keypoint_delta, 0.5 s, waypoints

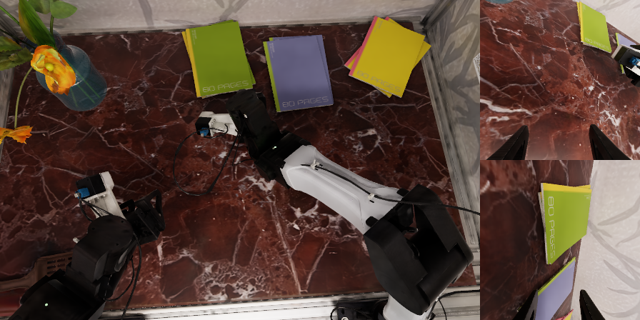R 19 666 330, -18 59 79, -10 -81 58, 43. L -176 614 94, 13 65 75, 88 -43 22, 62. Camera 758, 2 96 28, 100 -2 0

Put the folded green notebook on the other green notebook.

R545462423512530473499493512 L500500500495502499503498501
